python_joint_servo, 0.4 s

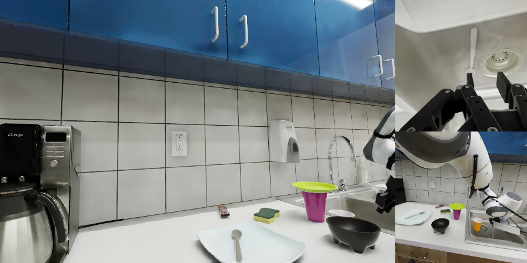R joints -53 52 4 -83 38 153 -77, 548 -591 135, 49 -8 -87, 16 99 0, 36. Camera 14 457 417, 93 -35 8, -35 -94 -2
arm.servo_j([-0.918, 0.907, 0.067, -1.441, 0.666, 2.672, -1.336])
arm.gripper.move(0.036)

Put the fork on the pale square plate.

arm.servo_j([-0.885, 1.081, 0.056, -1.252, 0.647, 2.667, -1.299])
